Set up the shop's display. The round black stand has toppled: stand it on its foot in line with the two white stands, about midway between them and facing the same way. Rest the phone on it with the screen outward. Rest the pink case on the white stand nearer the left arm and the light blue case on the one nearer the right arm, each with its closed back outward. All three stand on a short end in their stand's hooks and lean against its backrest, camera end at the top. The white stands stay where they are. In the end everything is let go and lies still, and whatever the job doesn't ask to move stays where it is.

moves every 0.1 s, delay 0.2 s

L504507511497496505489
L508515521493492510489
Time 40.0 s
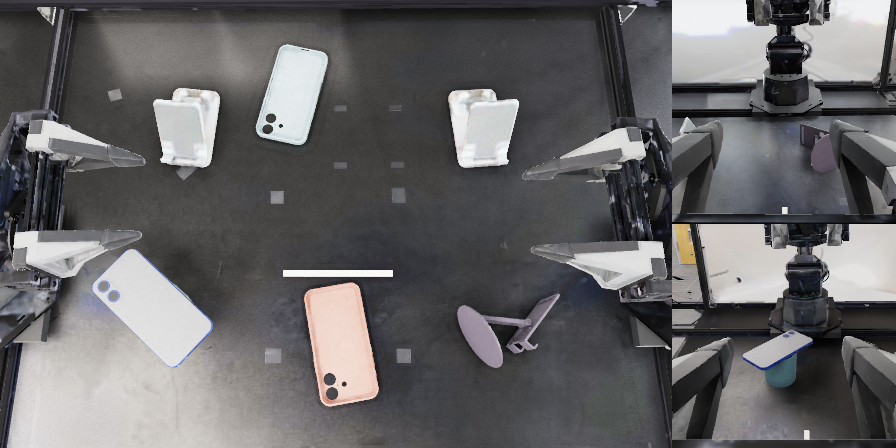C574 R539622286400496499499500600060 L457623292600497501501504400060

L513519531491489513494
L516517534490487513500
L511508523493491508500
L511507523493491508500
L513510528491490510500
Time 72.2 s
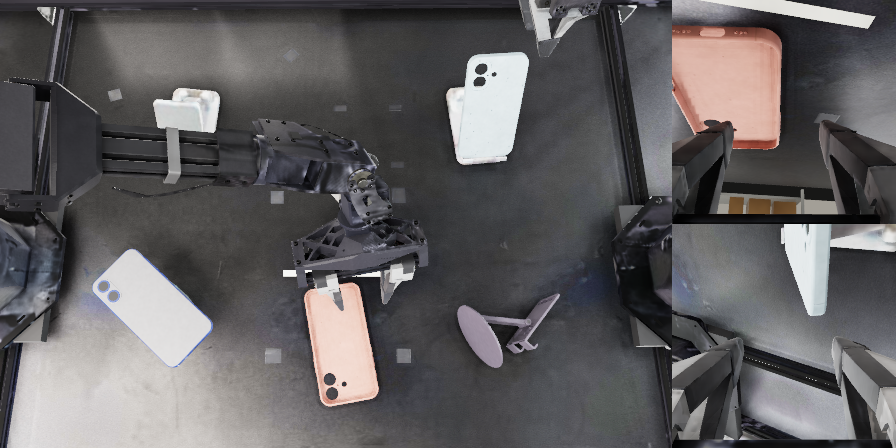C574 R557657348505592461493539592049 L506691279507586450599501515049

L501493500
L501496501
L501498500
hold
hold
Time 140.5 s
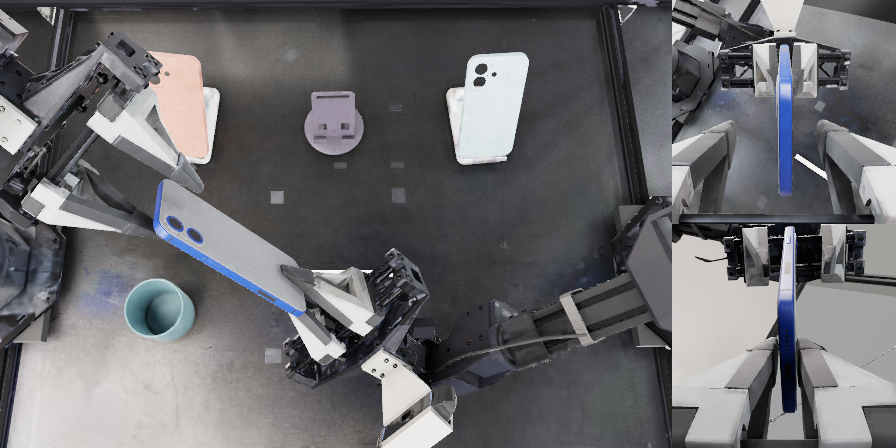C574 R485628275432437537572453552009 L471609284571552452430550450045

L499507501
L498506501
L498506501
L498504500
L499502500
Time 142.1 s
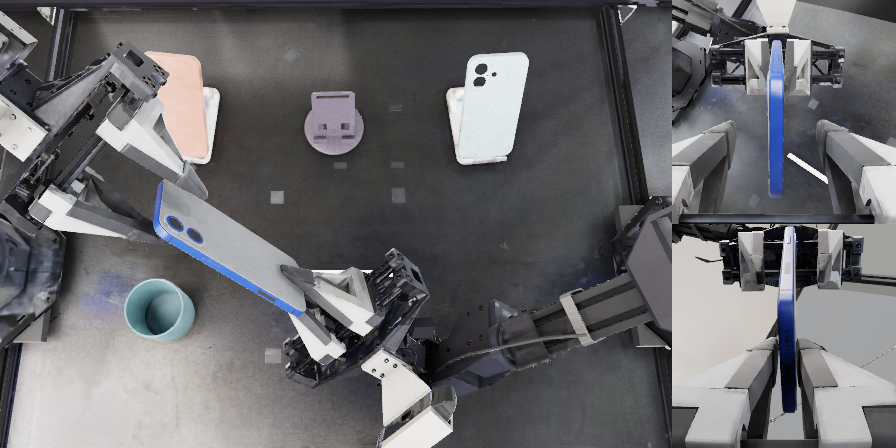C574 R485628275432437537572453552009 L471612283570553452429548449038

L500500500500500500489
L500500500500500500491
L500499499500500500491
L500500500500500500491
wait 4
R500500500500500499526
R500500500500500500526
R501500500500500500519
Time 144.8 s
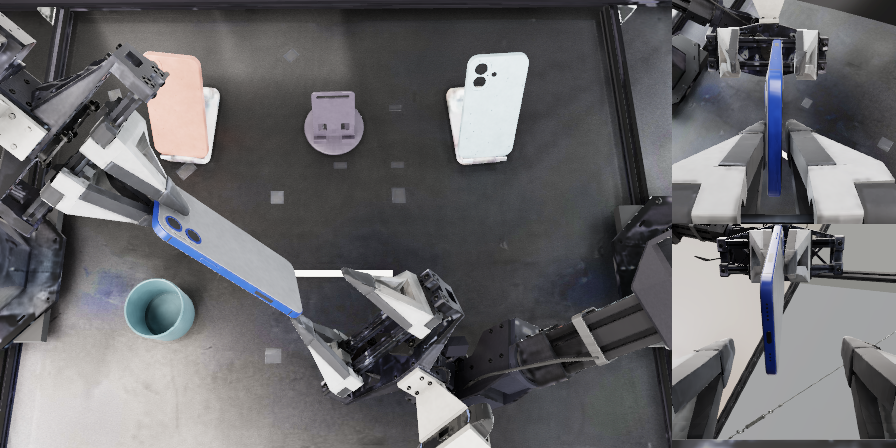C574 R494632271433436538573455552059 L469612284568555452427543447009

R499510498 L501501532497488516491
R498509497 L506504533497487516491
R498507498 L512508533497487517491
R499504498 L515510532497487517491
R500503498 L518513532497487517491
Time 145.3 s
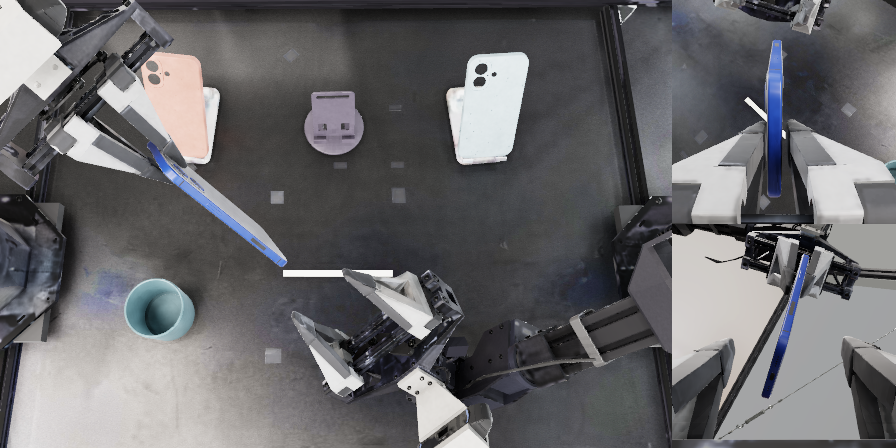C574 R494634271433436538572454551059 L469615295560568457430519431009

L519514533498487516491
L521516532498487516491
L522517532498487516491
L523518533498487516491
L522518532499487516491
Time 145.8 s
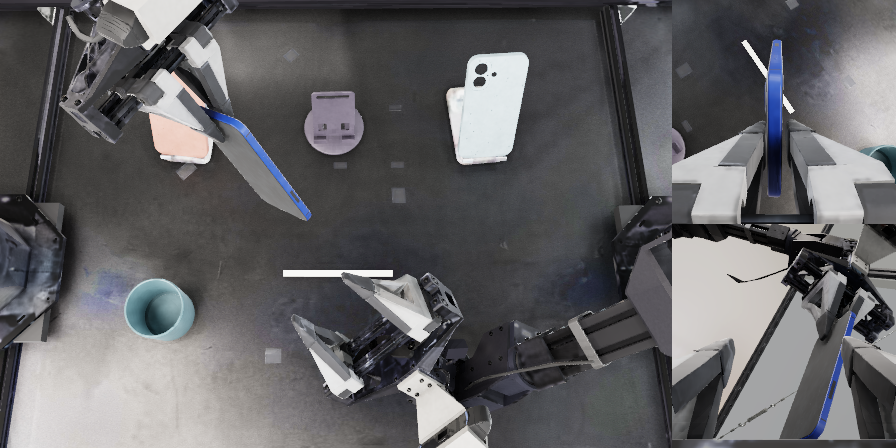C574 R494635270432437537572453551059 L477623307547580462443494418009

L515510523500491510491
L514509523501491509491
L517512526500489511491
L513509521501492508491
L512510523501492508491
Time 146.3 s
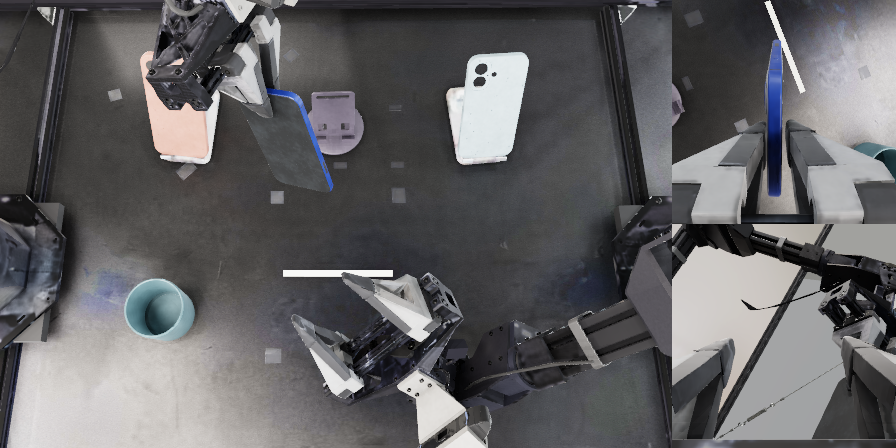C574 R494635271432437537572453551059 L486632318534587465462479410009

L514512527501489510491
L512510524501491508491
L511511525502492507491
L512513529502491508491
L513514530502490508491
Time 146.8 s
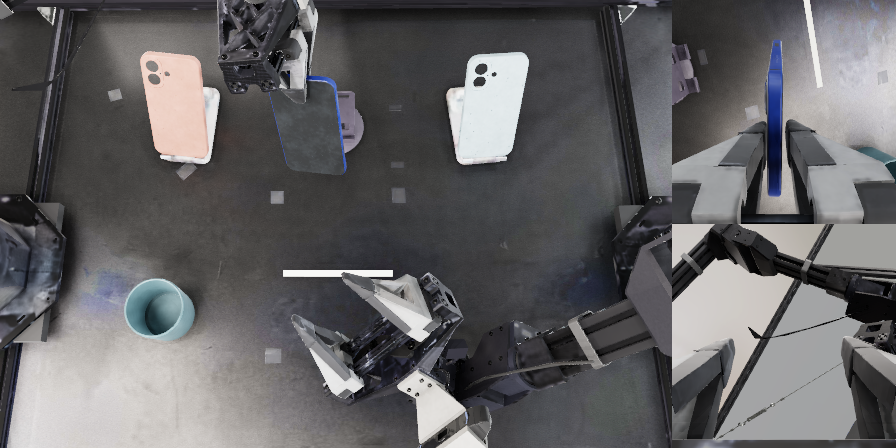C574 R494635271432437537572453551059 L492641326523591467479471407009

L509512528502493505491
L505507525503495502491
L503503522503496501491
L502500519503497500491
L502498516503498500491
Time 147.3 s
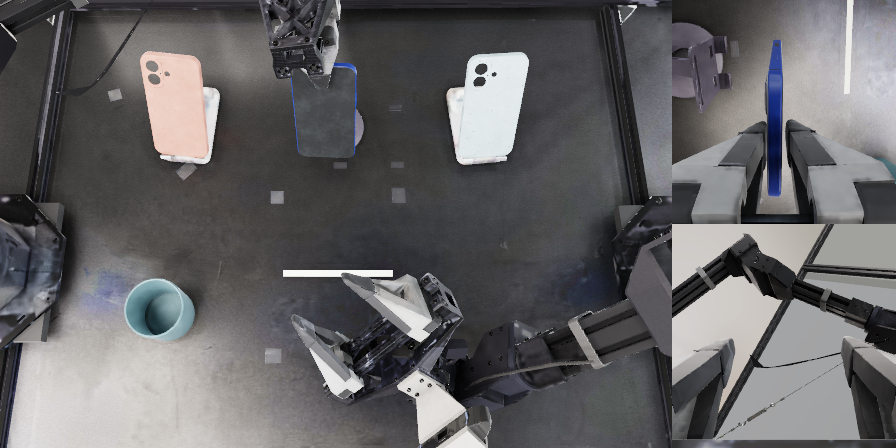C574 R494635270432437537572453551059 L497650335516593468493468405009

L501496514503498499491
L501495513503499499491
L501494513503499499491
L501494513503498499491
L500494514503498499491
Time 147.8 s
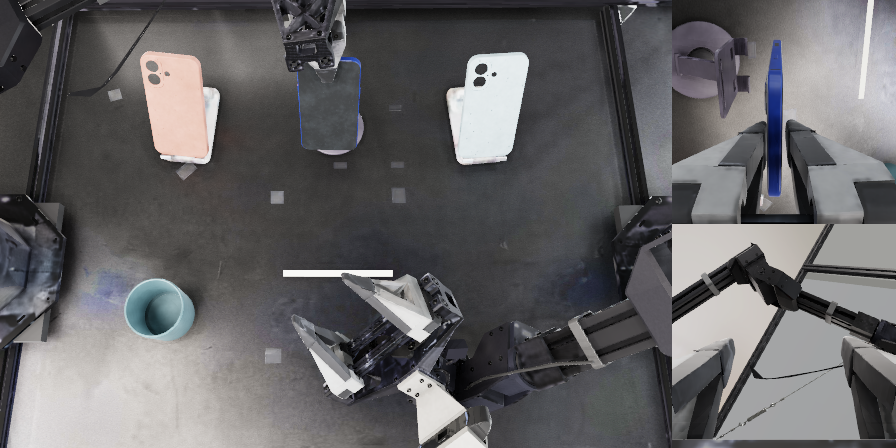C574 R494635270432437537572453551059 L498654339515594468496468405009

L499493511503499499491
L499490509503499498491
L499488507503500498491
L499488507503500498491
L499489506503500498491
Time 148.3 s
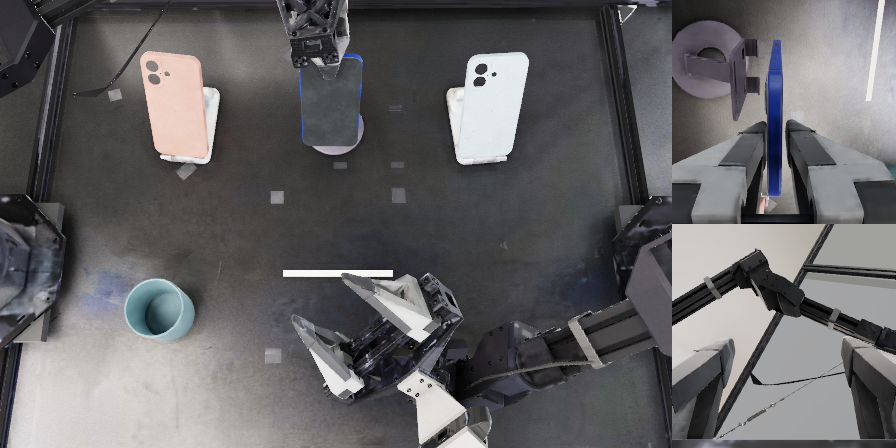C574 R494635270432437537572453551059 L499656341514594468498468405009

L499489506503499497491
L499489505503499498491
L499489503502500498491
L499490502
L499492500
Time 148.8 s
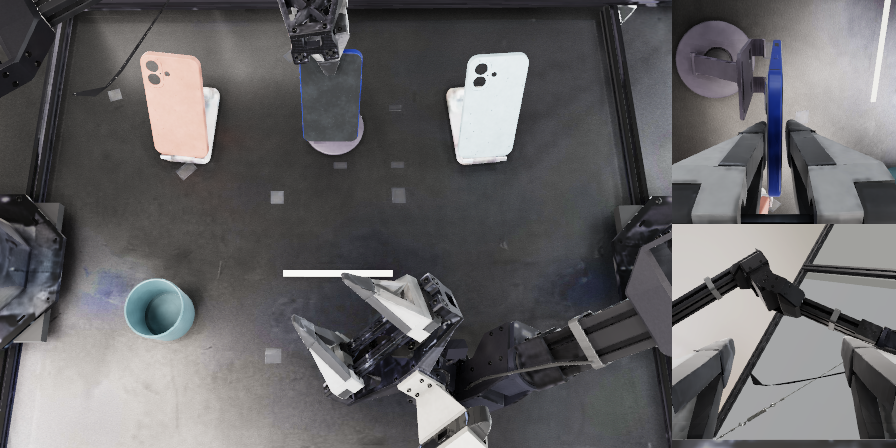C574 R494635270432437537572453551059 L499656342514594469499469405009

L500495500
L500498500
hold
hold
hold
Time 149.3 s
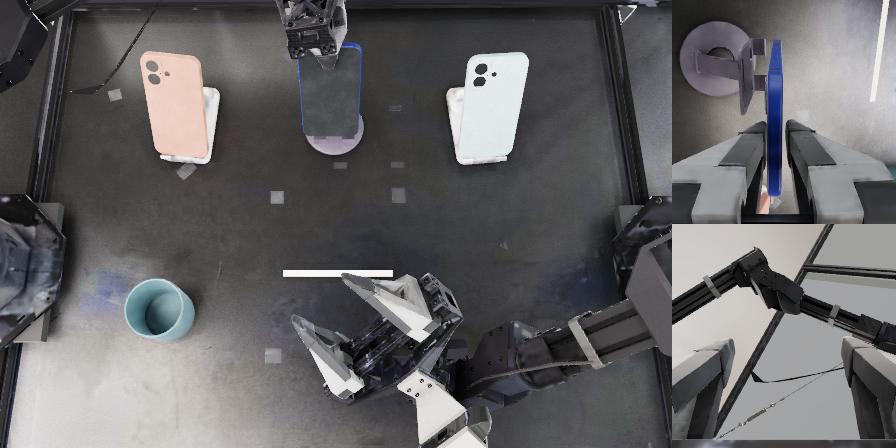C574 R494635270432437537572453551059 L498653342515594470498470405009

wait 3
L500501502
L501504504
L500505505
L500506506
L500509506
L500511506
L501514506
L501516505
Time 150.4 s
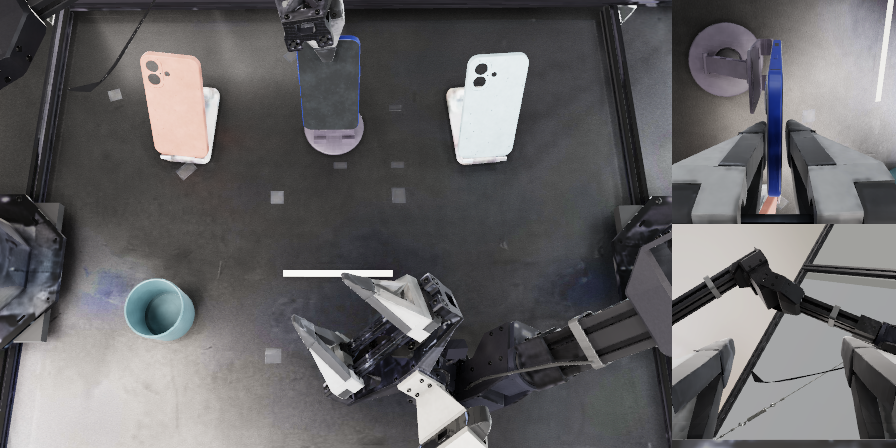C574 R494635270432437537572453551059 L498653344517594471498471404009

L501516505
L500517504499499501491
L500518502
L500519500
L498518498499500503491
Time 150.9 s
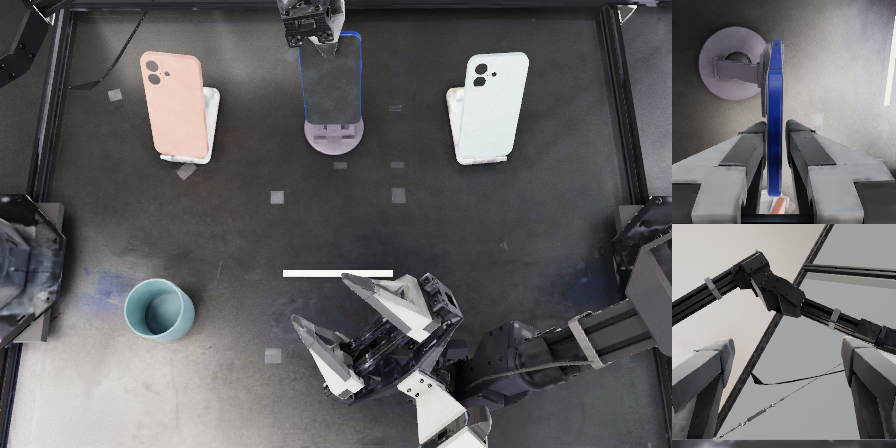C574 R494635270432437537572453551059 L499654346518594472497472404009

L498520497498500503491
L498519496498500503491
L498519496
L498519495
L498516496
